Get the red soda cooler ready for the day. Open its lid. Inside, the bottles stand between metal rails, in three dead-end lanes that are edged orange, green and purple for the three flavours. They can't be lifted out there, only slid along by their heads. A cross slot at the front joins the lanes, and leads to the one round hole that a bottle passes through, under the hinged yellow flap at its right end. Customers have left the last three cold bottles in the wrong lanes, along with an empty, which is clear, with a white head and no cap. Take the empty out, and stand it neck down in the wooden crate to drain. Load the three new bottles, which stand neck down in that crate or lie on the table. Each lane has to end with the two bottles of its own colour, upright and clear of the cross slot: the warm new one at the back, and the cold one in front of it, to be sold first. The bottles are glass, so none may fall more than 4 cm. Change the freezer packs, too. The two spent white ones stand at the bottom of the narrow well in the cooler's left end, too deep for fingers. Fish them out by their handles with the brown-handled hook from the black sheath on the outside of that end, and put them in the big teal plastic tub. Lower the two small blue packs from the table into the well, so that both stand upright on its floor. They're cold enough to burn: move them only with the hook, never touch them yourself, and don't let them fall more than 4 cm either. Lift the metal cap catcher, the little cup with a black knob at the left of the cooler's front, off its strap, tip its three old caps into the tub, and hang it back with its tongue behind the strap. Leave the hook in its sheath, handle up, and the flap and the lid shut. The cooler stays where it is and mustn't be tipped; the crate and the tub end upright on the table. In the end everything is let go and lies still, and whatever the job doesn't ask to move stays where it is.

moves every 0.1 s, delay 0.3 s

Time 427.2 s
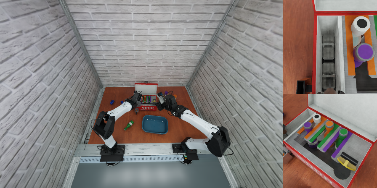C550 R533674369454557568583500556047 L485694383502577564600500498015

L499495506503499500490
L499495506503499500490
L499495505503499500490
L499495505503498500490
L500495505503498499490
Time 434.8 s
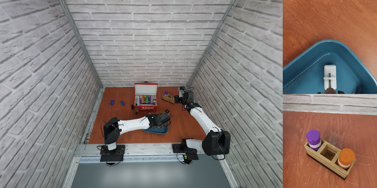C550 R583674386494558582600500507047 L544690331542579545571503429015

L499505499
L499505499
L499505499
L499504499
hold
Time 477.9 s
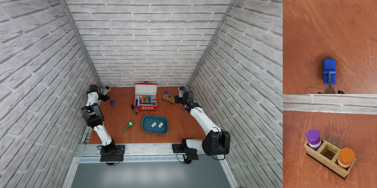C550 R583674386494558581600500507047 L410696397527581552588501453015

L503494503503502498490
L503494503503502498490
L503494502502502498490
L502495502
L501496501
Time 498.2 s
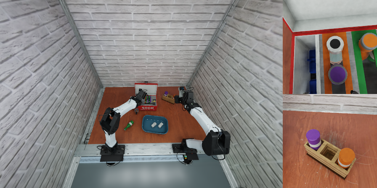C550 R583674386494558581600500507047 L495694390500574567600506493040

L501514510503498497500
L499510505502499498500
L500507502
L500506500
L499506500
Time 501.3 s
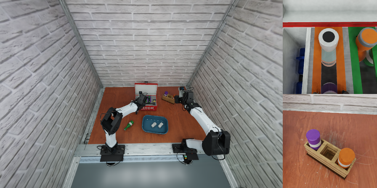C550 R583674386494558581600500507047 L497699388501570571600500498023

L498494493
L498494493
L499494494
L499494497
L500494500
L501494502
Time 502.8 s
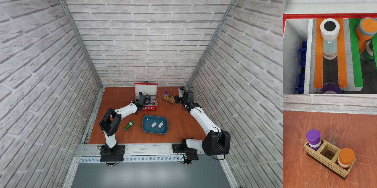C550 R583674386494558581600500507047 L496699385501571570600501498023

L501498502
L501498502
L501498501
L501498502
L501498501
L501498501
L501498501
L501498501
L507496502
L515494502
L525495501
L531501500
L537505500
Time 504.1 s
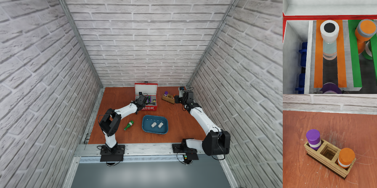C550 R583674386494558581600500507047 L497697385501571571600500498023

L545505499500501497490
L549503499500502495490
L544503500500500496490
L536509498
L538509497500500496490
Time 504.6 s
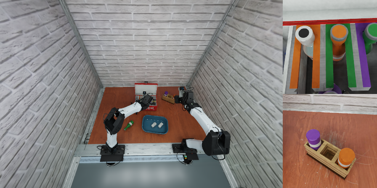C550 R583674386494558581600500507047 L507695385500570571600503497023

L535507497501501493490
L529504499501502493490
L518505500500501495490
L517505500500501496490
L517505500500502496490
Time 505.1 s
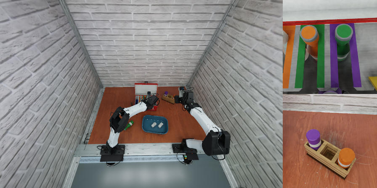C550 R583674386494558581600500507047 L515696385498571571600505498023

L517505500500502496490
L514505500500501496490
L507506500
L498509499
L495510499
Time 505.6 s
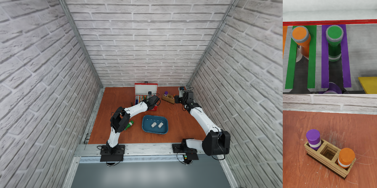C550 R583674386494558581600500507047 L519695385501570572600501497023

L494508500499500503490
L494507500499499503490
L494507500499499503490
L494506500499499503490
L494505500
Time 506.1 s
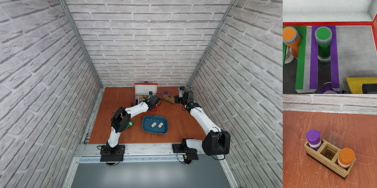C550 R583674386494558581600500507047 L521695385504570572600498497023

L494503500
L495503499
L495502499
L496502499
L497501499
hold
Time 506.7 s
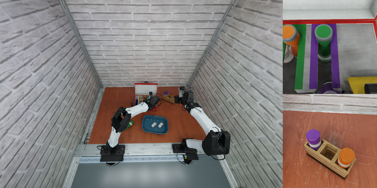C550 R583674386494558581600500507047 L521697385503570571600499497023

hold
hold
hold
L499499501
L498500501
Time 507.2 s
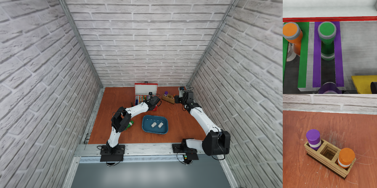C550 R583674386494558581600500507047 L520697384501571571600500497023

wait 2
L499498506
L499497511
L500497520500504499490
L503496527500508499490
L508495530501511498490
L506493534503511498490
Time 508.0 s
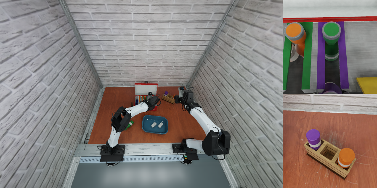C550 R583674386494558581600500507047 L518698385500571571600502498023

L503496529504507498490
L502499520503505499490
L502500512502502500490
L502499509
L501499508
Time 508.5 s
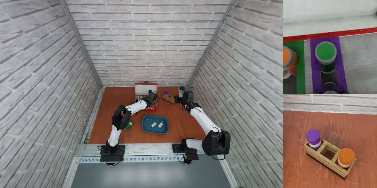C550 R583674386494558581600500507047 L520699393508572569599500488023

L501499507
L501499507
L502499507
L501499506
L501499504
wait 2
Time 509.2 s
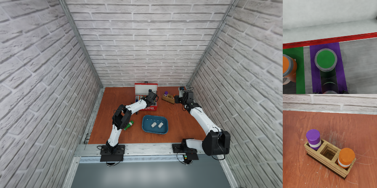C550 R583674386494558581600500507047 L520699395509571570599501487023

hold
L501499500500501499514
L501499500500501499513
L501500500500501499511
L502500498
L504500496
L504501496
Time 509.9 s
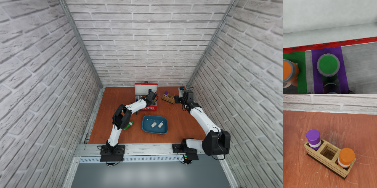C550 R583674386494558581600500507047 L519699396509571570599501487034

R487501500497499502500 L503489493
R475502499493498504500 L501477490
R452504497486498506500 L493467486500502499500
R435507496480499507500 L486456484501504497500
R425512493476501506505 L466448475502510495500
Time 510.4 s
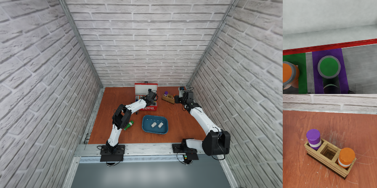C550 R582674386494558581600501507047 L519699396509571570599501486035

R425518488473505503505 L449448467502515495500
R431523486473509498500 L434454461505518496500
R437524485475511495500 L433456461509520496500
R453526487480514492500 L445463462513520497500
R468526490484515489500 L457467466515519497500
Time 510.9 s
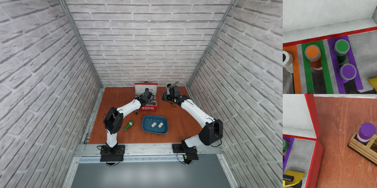C550 R551673386483573566598510514052 L508687387517571568597498478035

R488526494489514489500 L474475475514515498500
R499523498492511491500 L484481481511512499500
R508517497495508493500 L495487490507509499500
R508509499497506494500 L500492494505506499500
R506504499499504496500 L501495496503504499500
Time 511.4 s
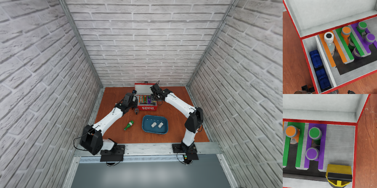C550 R530680384493585552600506504052 L485676374530561573593499462035

R504504499499503496500 L501496496502503499500
R503506499498502496500 L501495496502502499500
R503506499498501496500 L500495496
R502505498499501497500 L500495497
R502504498 L500495498
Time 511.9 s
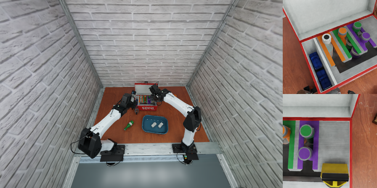C550 R531682384498586551600503499052 L484675373534559573590501457035

R501501498 L500497499
R501502498
R501502499
R500502499
R500502499
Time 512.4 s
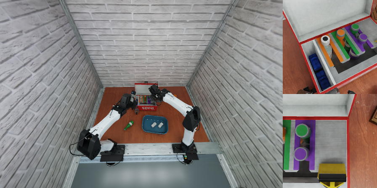C550 R531683384501586550600501498052 L484673372536557574590501456035

R500502499
R500502499
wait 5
R501507505
R502516511
R503520514
R502521517
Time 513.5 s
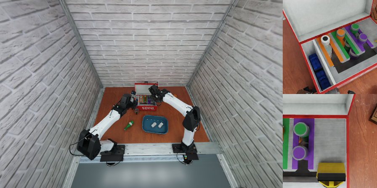C550 R532684384501587550600500498052 L484673372536558574590501456035

R501515515
R499508511
R498503507
R499501505
R499502504
